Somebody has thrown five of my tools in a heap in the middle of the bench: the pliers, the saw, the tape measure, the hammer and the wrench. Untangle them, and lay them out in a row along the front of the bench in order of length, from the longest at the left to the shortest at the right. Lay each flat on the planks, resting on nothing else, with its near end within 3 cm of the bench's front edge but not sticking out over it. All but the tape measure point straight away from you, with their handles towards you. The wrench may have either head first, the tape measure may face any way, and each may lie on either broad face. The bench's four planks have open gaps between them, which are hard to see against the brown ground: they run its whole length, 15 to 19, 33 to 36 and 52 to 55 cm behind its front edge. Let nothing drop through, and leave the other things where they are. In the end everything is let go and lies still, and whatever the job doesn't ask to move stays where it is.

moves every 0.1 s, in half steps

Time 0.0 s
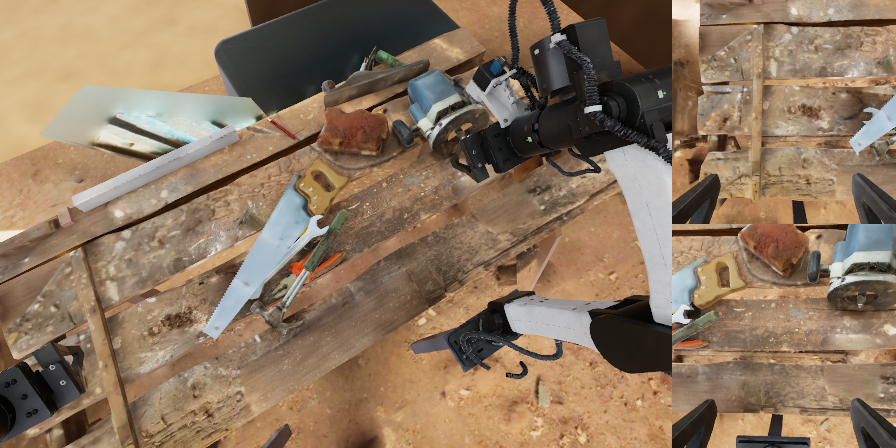C568 R559623332475588539586502551094 L407620248476586544588500548094

R496502505502500501486
R489504510502500501486
R466522524504500502478
R443538540504500502485
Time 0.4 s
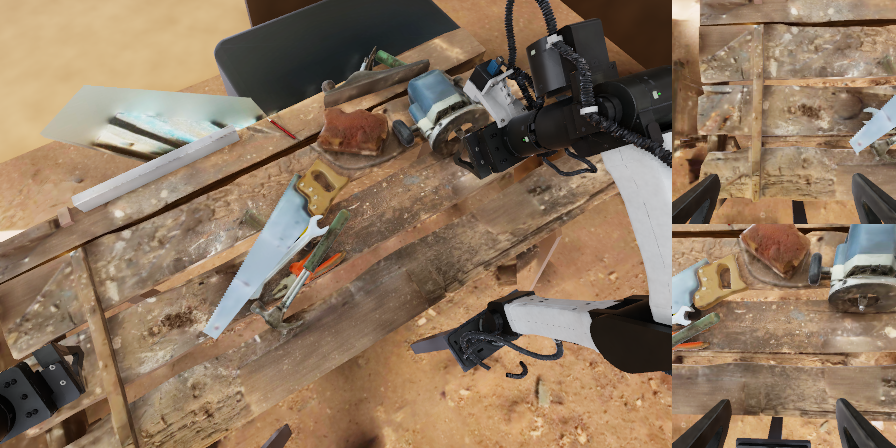C568 R556625333474588539586502552070 L407620248476586544588500548094

R409566556499500502478
R389582571498502499485
R377592581494500499489
R373594586490496497500
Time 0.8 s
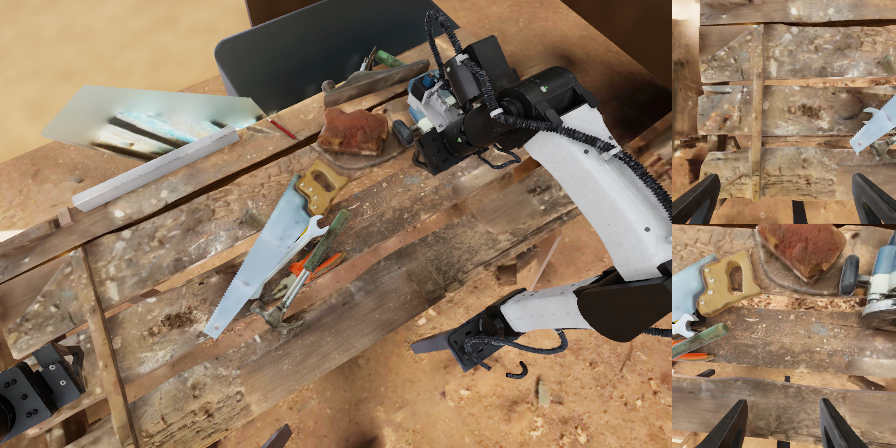C568 R539640341475592530582504557050 L407620248476586544588500548094

R371592589486492498500
R365582588483486499500
R362572585483480503500
R363572574480478504500
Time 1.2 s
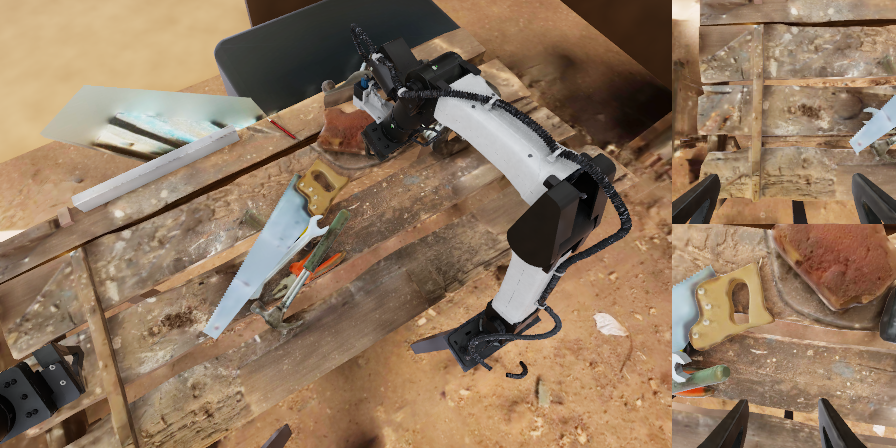C568 R519656357477595520578506562049 L407620248476586544588500548094

R381566550478478505500
R404560525477478502500
R443540495478484500500
R467522480480488499500
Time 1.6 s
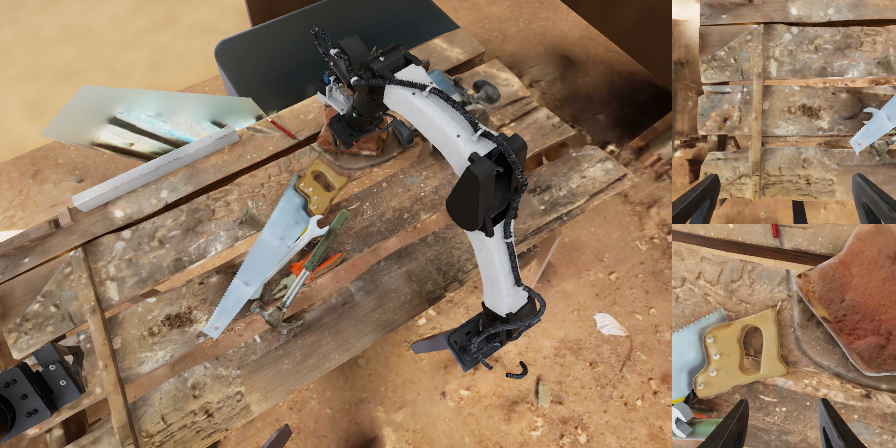C568 R505665367473596513573511567049 L407620248476586544588500548094

R488510470483492499500
R491504472487492498500
R494508471487494498500
R492510474489494499500
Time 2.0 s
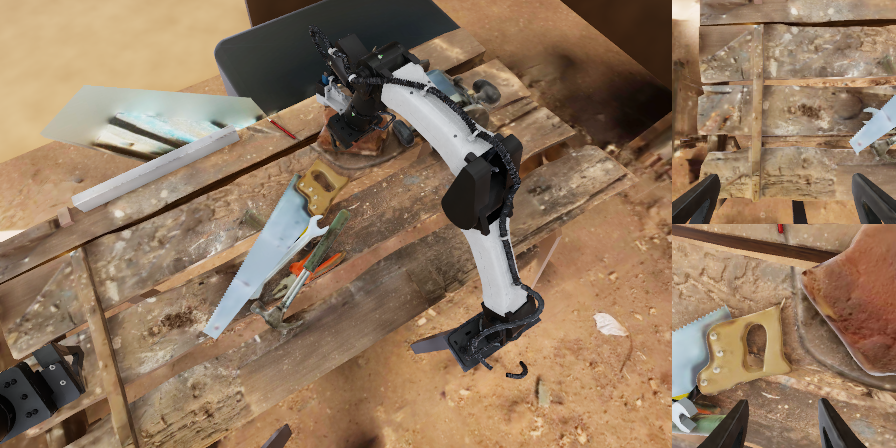C568 R504665366473596511573513567049 L407620248476586544588500548094

R492508476489494499500
R492508476489494499500
R492508479491496500500
R496508485494498499500
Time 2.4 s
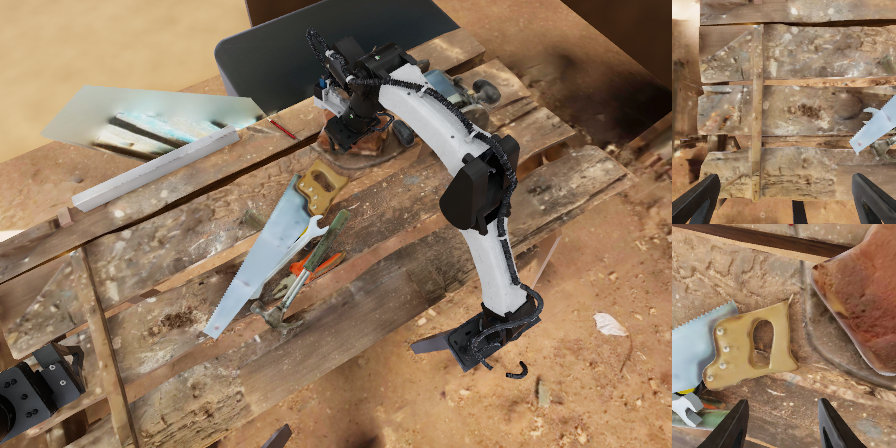C568 R503665364473596507571515569049 L407620248476586544588500548094

R499506493
R502506496
R503504499
R502504501
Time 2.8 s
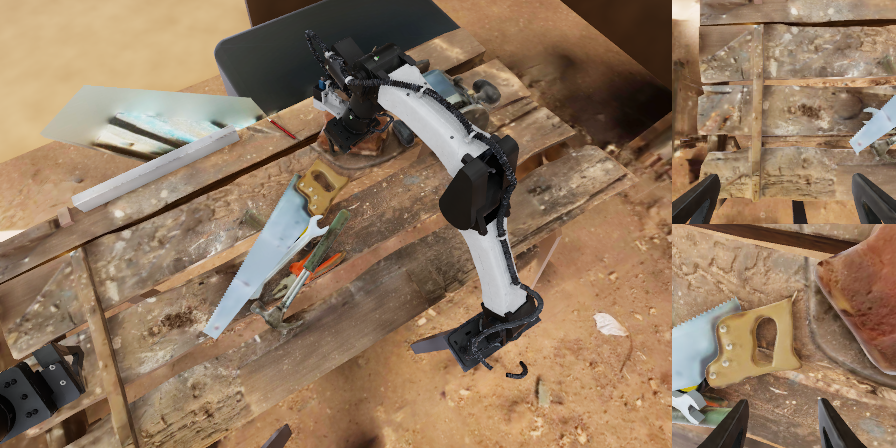C568 R503666363473596506571516569049 L407620248476586544588500548094

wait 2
R502504501
R501506503
R497514501
R495522502
R490536502
R483540507
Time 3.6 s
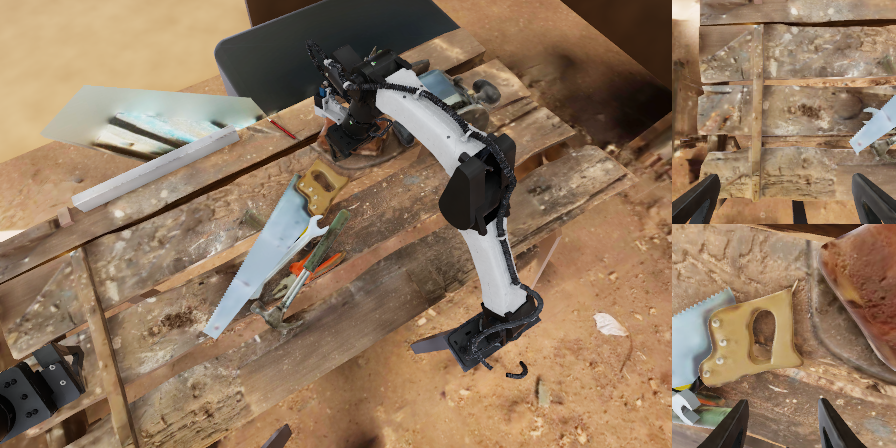C568 R504669362476597503571516568049 L407620248476586544588500548094

R476544513507500503500
R473542516508500506500
R471542519508500506500
R473546520508502506500
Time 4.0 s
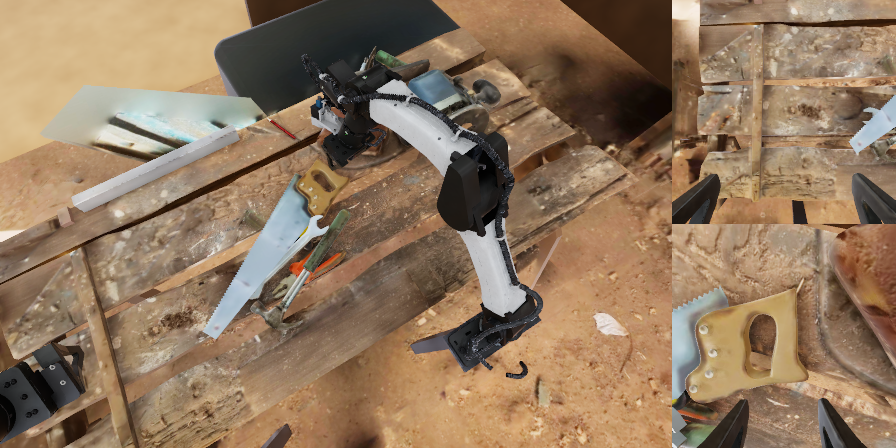C568 R502678361476597502570516569049 L407620248476586544588500548094

R473552520507502503500
R472552518507502503500
R472550518507502503500
R474550517507504503500
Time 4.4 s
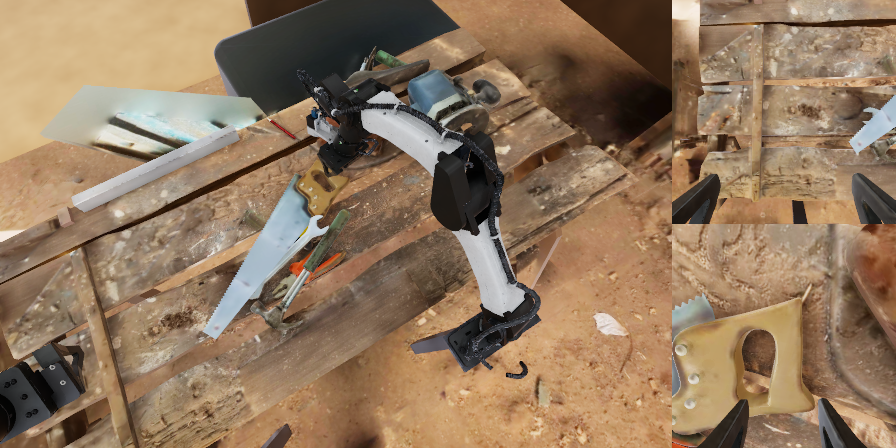C568 R500685361476597501570516570049 L407620248476586544588500548094

R476550517507504503500
R478550518507504503500
R478544518507504503500
R479536516507504503500
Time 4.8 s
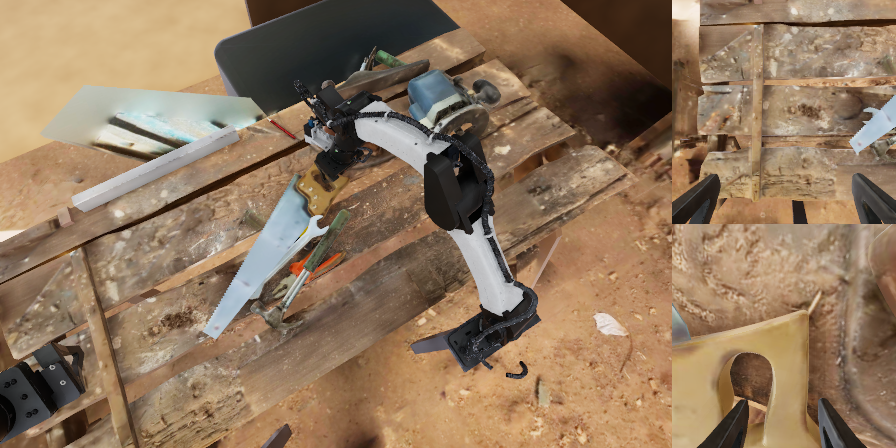C568 R497694362476597501569516570049 L407620248476586544588500548094

R483522516507504503500
R489514515507504503500
R491506514507504503500
R494504513505504503500
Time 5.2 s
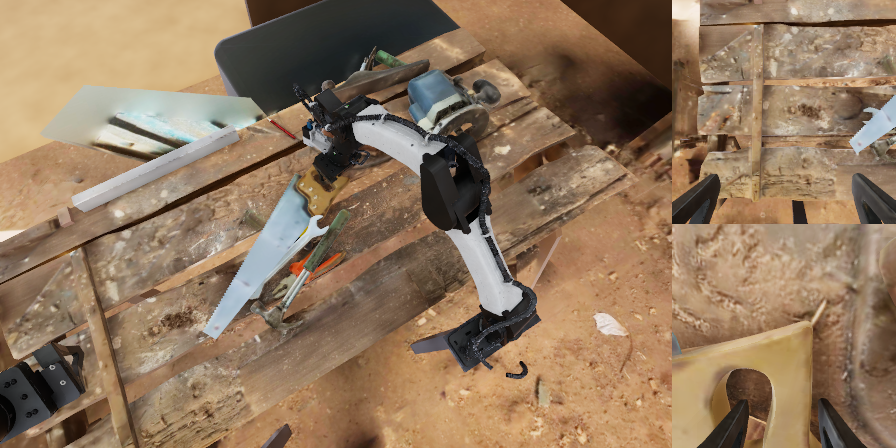C568 R496696362476597501569516570049 L407620248476586544588500548094

R494504513505504503500
R494504513505504503500
R494504513505504503500
R494504513505504503500
R494504513505504503500
R494504513505504503500
R494504513505504503460
R494504513505504503460
R493504510505504503470
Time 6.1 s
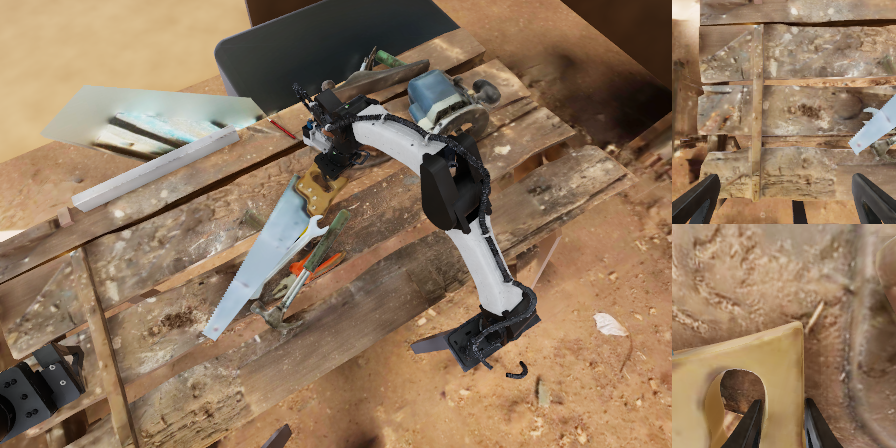C568 R496696362476597502569516570030 L407620248476586544588500548094

R493504510505504503471
R494502508505504503471
R494502508504504502490
R494502508504504502490
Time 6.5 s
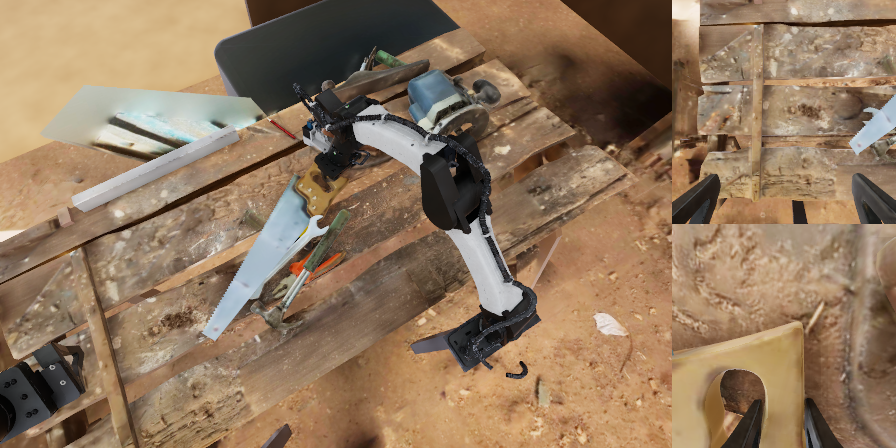C568 R496696362475597502569516570030 L407620248476586544588500548094

R494502508504504502490
R494502508504504502490
R494502508504504502490
R494502508504504502490
R494502508504504502490
R494502508504504502490
R481480517507502508490
R466458524511502514490
R461400526515502520490
R457344526520500527490
R465308517521500530490
R482290500518500527490
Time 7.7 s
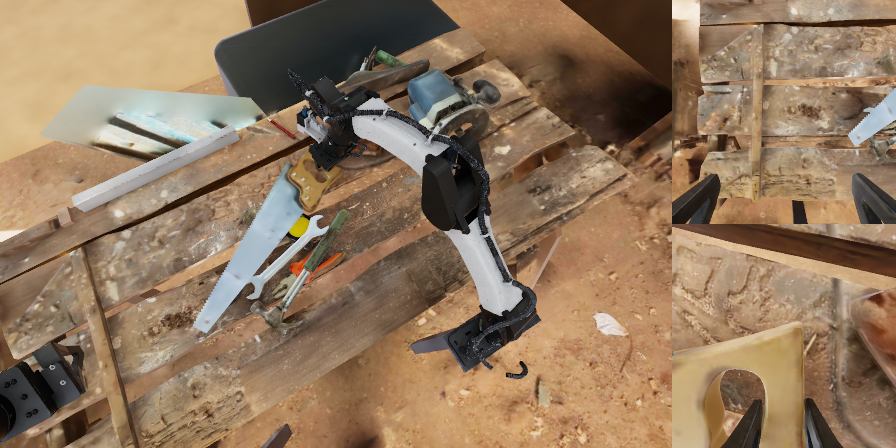C568 R492688367470595509569515571030 L407620248476586544588500548094

R504280473514498522490
R515262454516498523490
R530272414514498522490
R539292381512500521490
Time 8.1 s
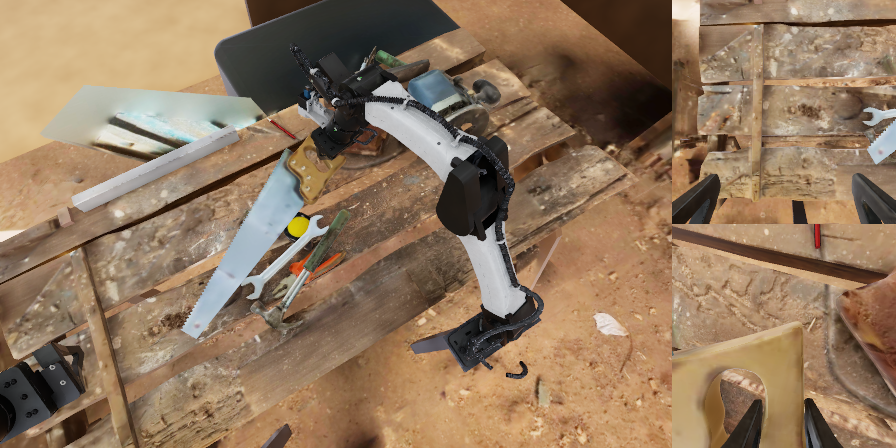C568 R494671363467594512569515571030 L407620248476586544588500548094

R551342343506504516490
R551386329504508511490
R549426333503520508490
R543446345506530510490
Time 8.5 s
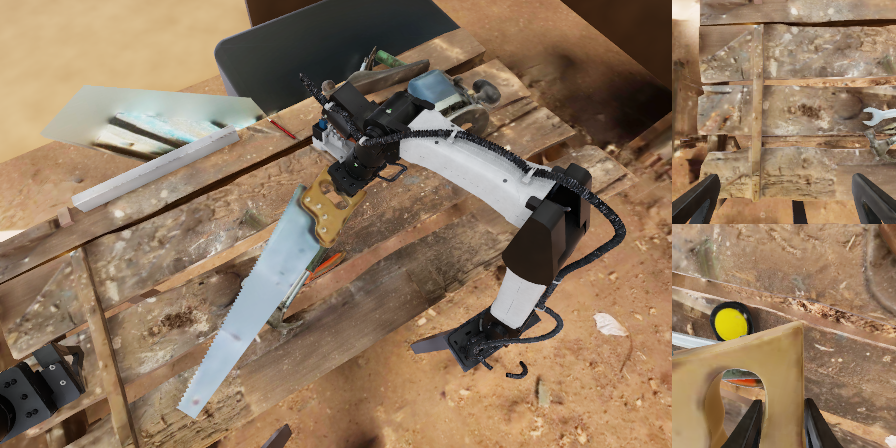C568 R504660335471595509570515570030 L407620248476586544588500548094

R539462357508546511490
R539470363511556510490
R536486364511562510490
R535502366509566509490
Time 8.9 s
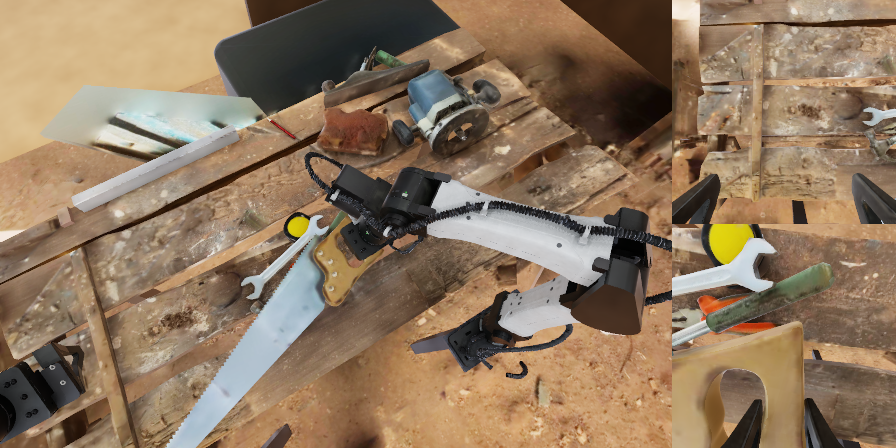C568 R513666303483598513583507556030 L407620248476586544588500548094

R536522373508564511490
R532534382506560512490
R524534416507552517490
R511530443508544521490
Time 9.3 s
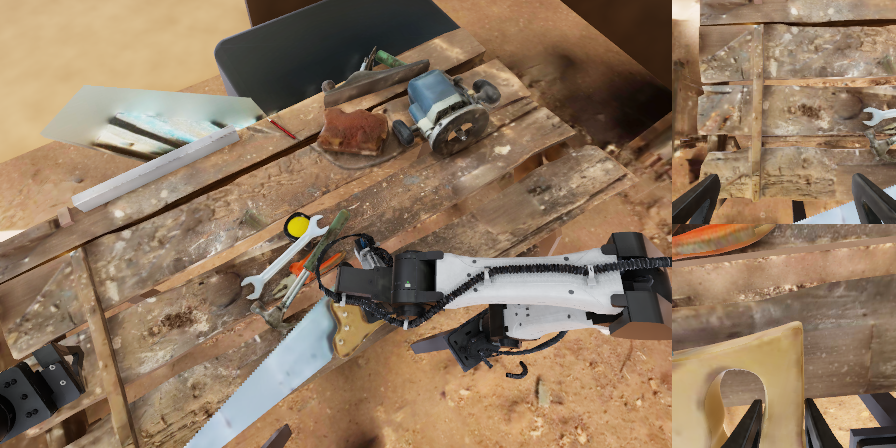C568 R523679280495599516592499539030 L407620248476586544588500548094

R501524480509534527490
R496520500509524528490
R493518510509516528490
R493518510509510527490
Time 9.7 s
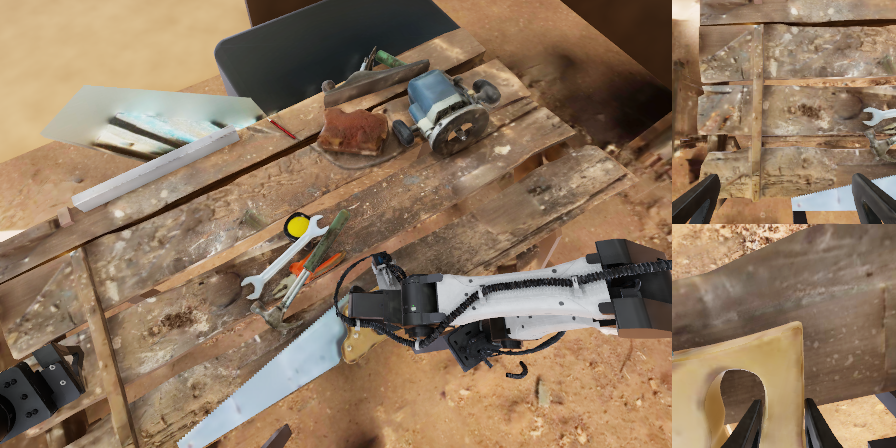C568 R529690277497598517596498529030 L407620248476586544588500548094

R493514510509506522490
R494512508508504520490
R492500512510504516490
R491494514509502513490
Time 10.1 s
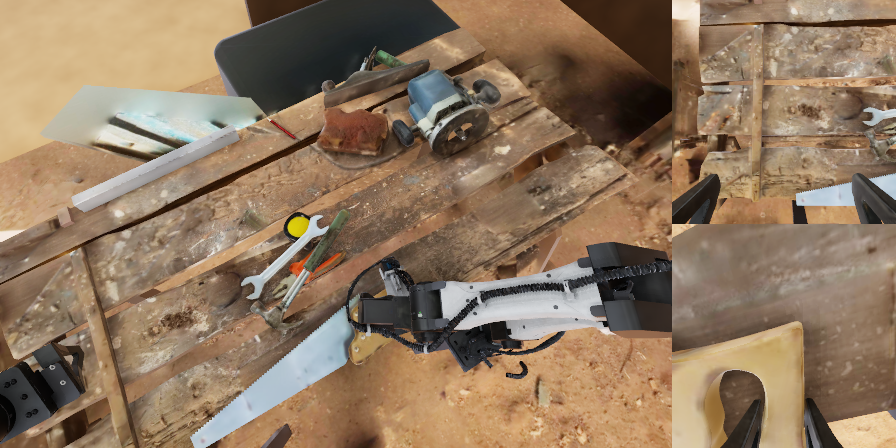C568 R533696276496598518596499528030 L407620248476586544588500548094

R496494513509502509490
R502496514507502503490
R502496514507502503490
R502494514507502503490
R502494514507502503490
R502494514507502503490
R502494514507502503490
R502494514507502503490
R502494514507502503490
R502494514507502503490
R493490510506502505514
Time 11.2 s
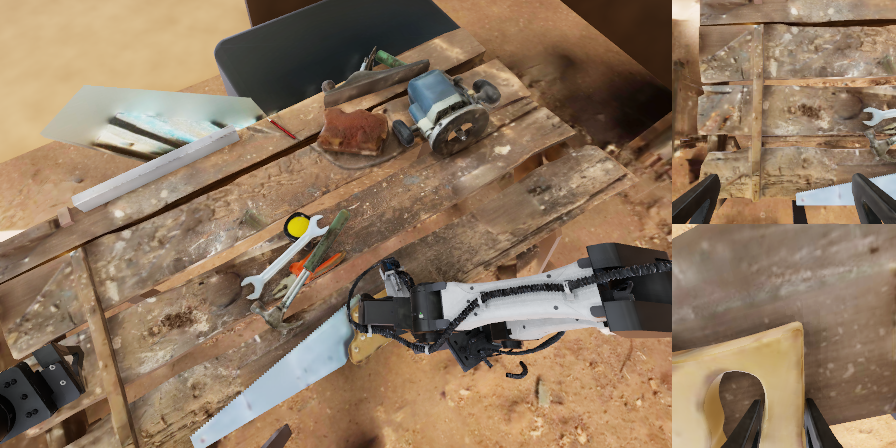C568 R533697276495598518596499528030 L407620248476586544588500548094

R484484506505500504506
R486482507505500504521
R493482505504500502512
R500476504504500500509
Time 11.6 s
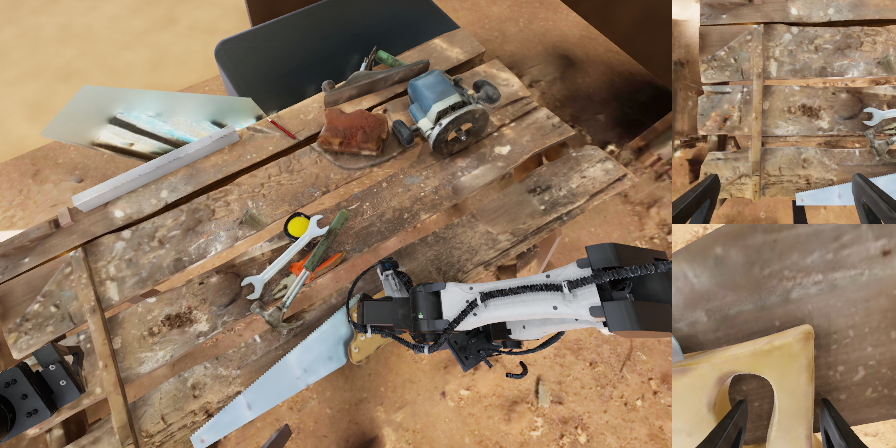C568 R531697276493598519596502527050 L407620248476586544588500548094

R509472504504500495500
R511452501504498495500
R514434498504498495500
R510430498504488495500
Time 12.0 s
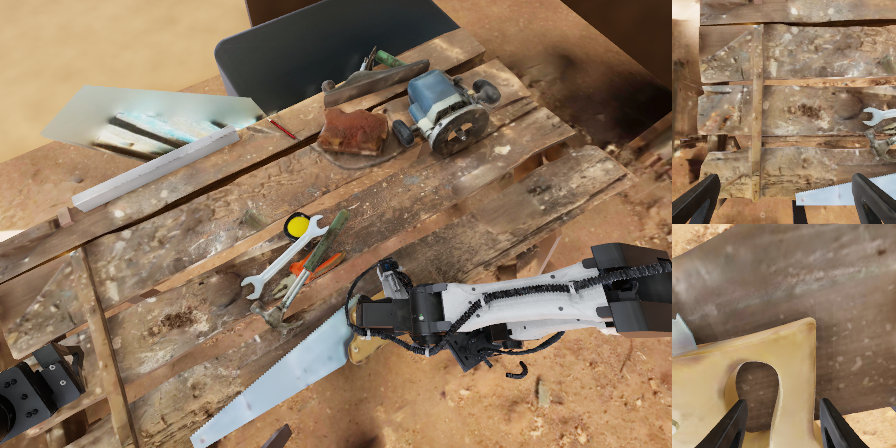C568 R530693275493598518596502528051 L407620248476586544588500548094

R512436499503480495500
R513454504504454487500
R513466506504430482500
R491466518501406479500
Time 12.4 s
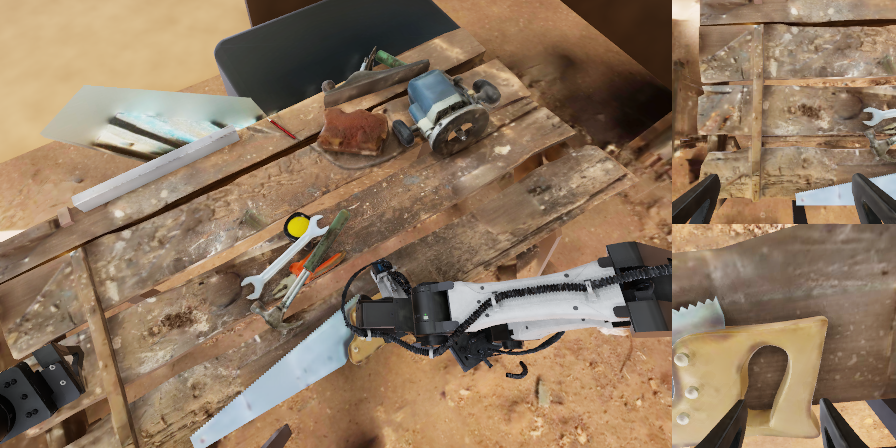C568 R530690275492598518591500541051 L407620248476586544588500548094

R470464530500390476500
R433460552499380475495
R412460564500372473495
R389454575499368475495
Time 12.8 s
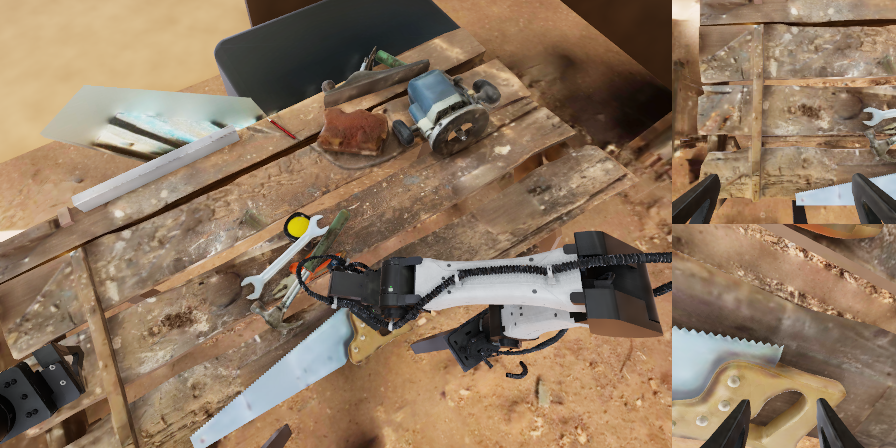C568 R519687281493599514560493579047 L407620248476586544588500548094

R380450580498364477500
R377450581497362479500
R382454579495362478500
R394460574493366477500
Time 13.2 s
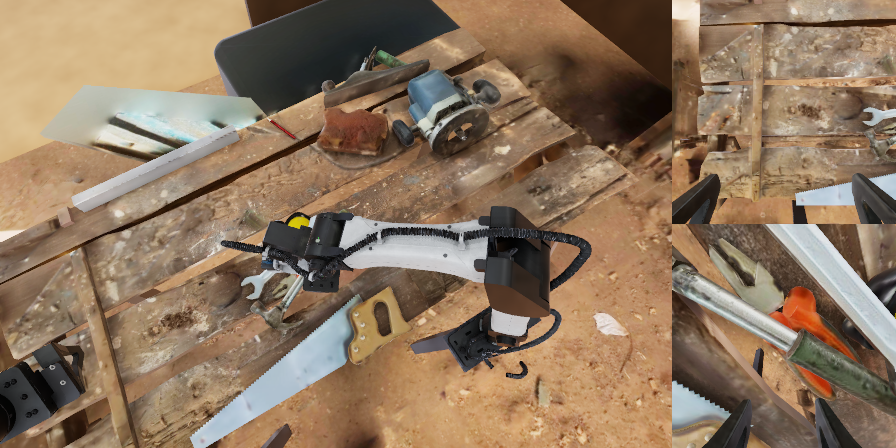C568 R493682296491599511504489599045 L407620248476586544588500548094

R405464570492368476500
R437474554492386476500
R466480539489400477500
R508488515490428475500
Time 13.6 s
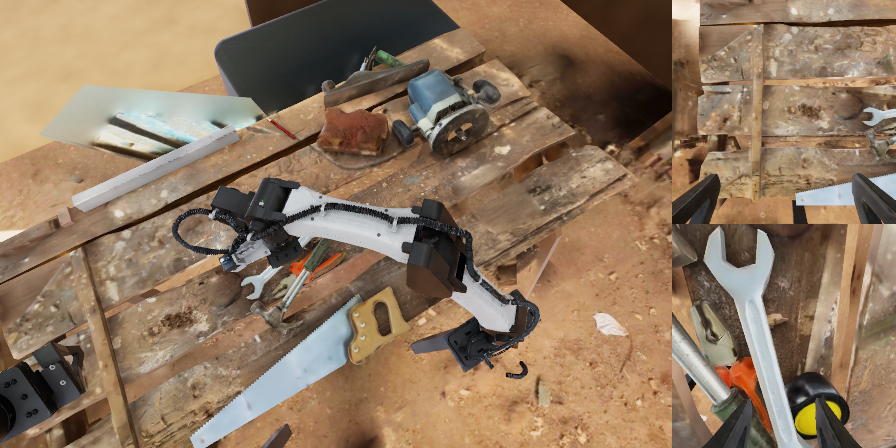C568 R470680309490599507448489585045 L407620248476586544588500548094

R527488504491450478500
R544488497490470480500
R539484497492482485500
R534484498492490489500
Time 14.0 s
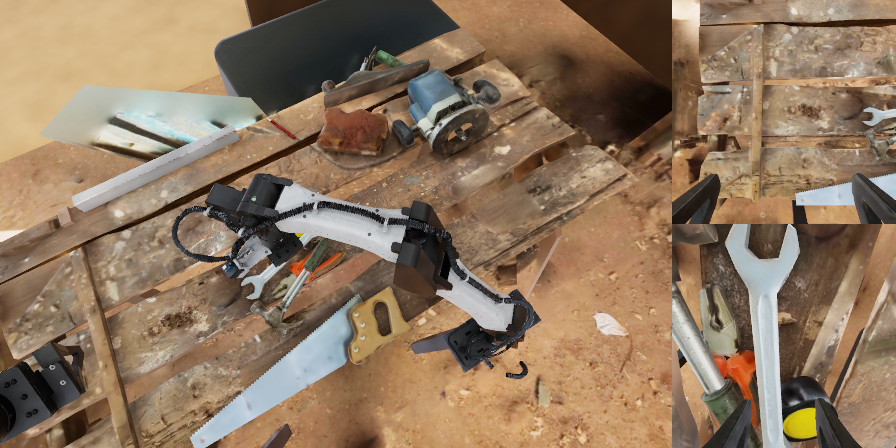C568 R471680309495600504436494576045 L407620248476586544588500548094

R530484501494494490500
R528484502493494492500
R528484502494496490500
R525486503495498493500
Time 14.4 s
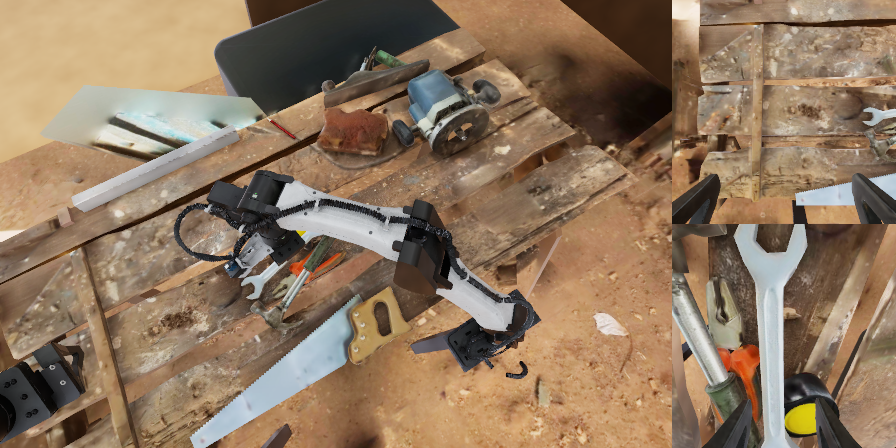C568 R472680309496600503434495575045 L407620248476586544588500548094

R520490501496498494500
R516498494496498494500
R510498494
R504498497
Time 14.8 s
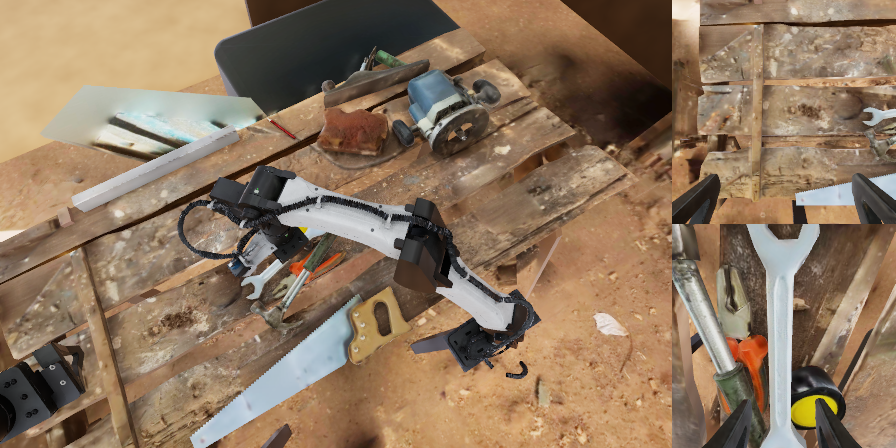C568 R475679309499600501433499575045 L407620248476586544588500548094

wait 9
R497502501
R497504501
R497514501
R497526501
R499544502
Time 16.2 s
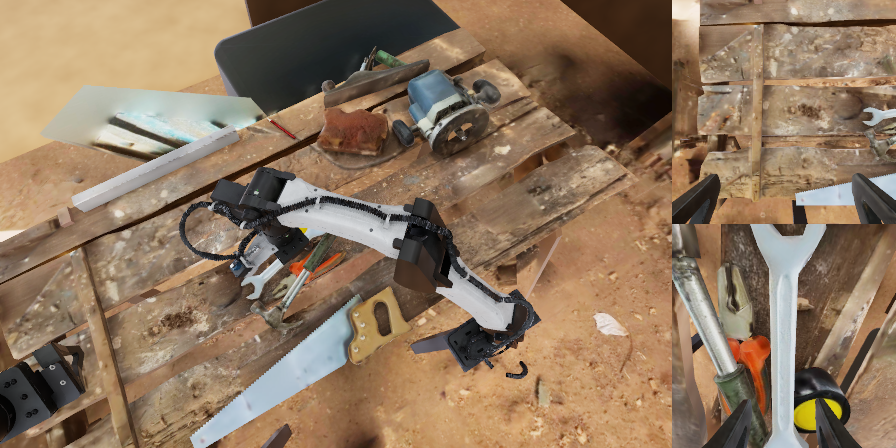C568 R476681309501600500433501575045 L407620248476586544588500548094

R496552503500500504500
R491544505500500509500
R485530508503500512500
R482510509504500515500
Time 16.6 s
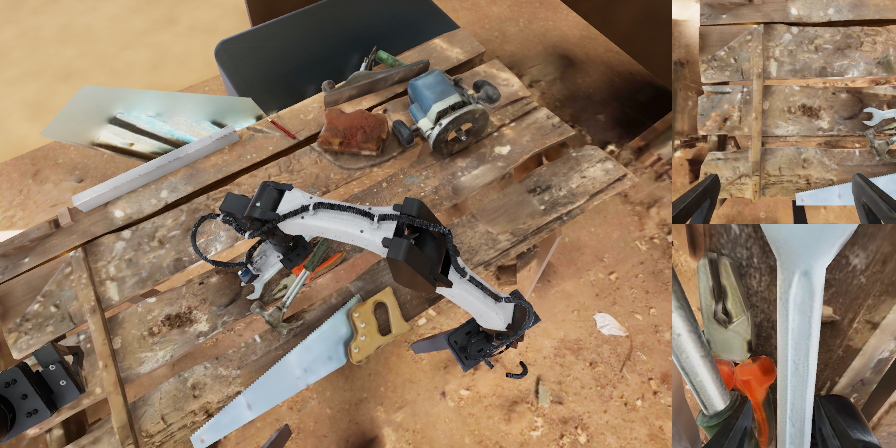C568 R477691308503600498433504575045 L407620248476586544588500548094

R482498509502500514500
R487488509503500512500
R487482509504500511500
R492482507502500510500
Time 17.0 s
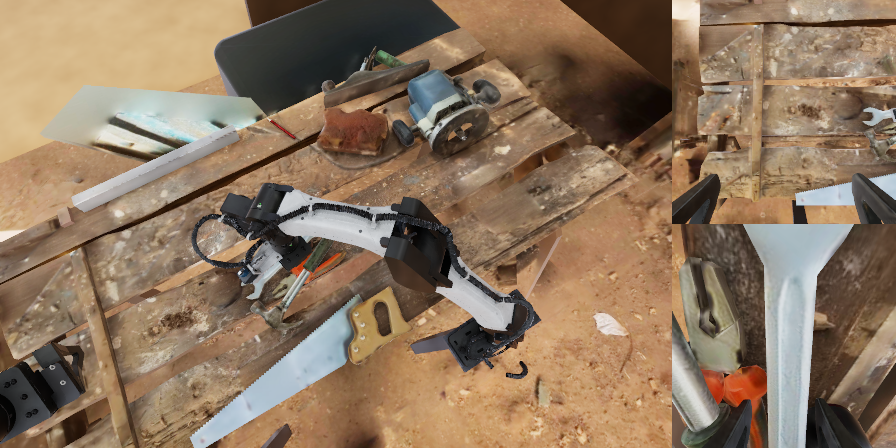C568 R476692309502600498434502575045 L407620248476586544588500548094

R493482505503500508500
R493482505503500508500
R495482506503500508500
R495482506503500508500
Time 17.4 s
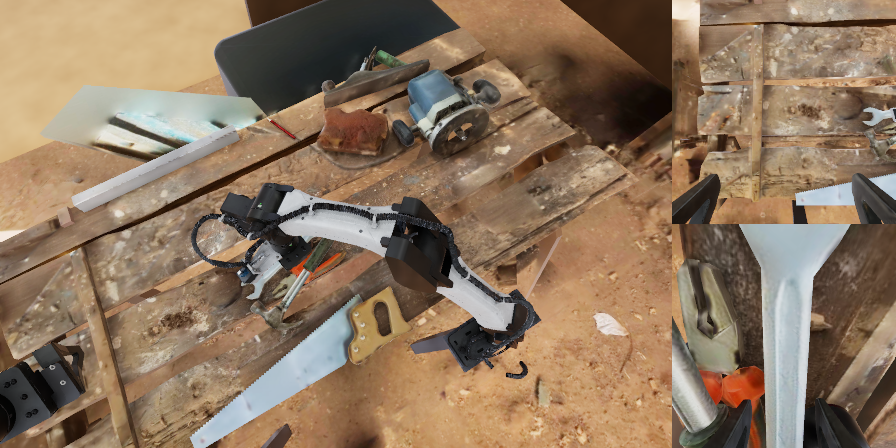C568 R476692309500600499433501575045 L407620248476586544588500548094

R496482505502500505500
R496486503
R497494501
hold
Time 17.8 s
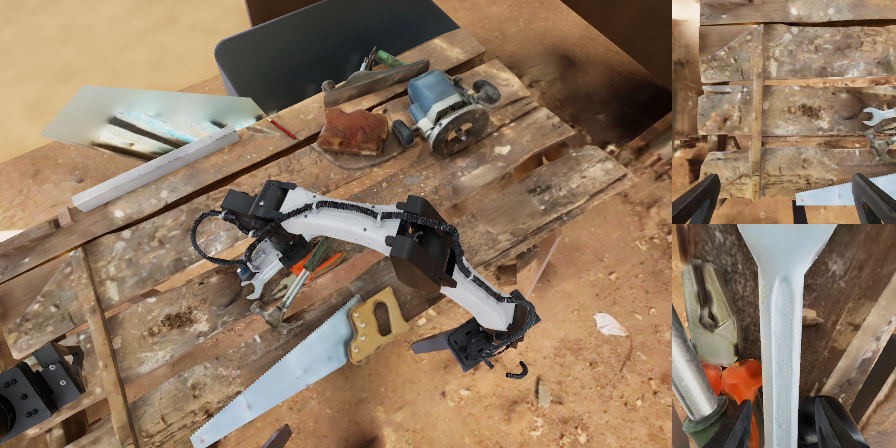C568 R476690310498600499434499575045 L407620248476586544588500548094

hold
R498498499499500502460
R498498499499500502460
R498498499500500500476
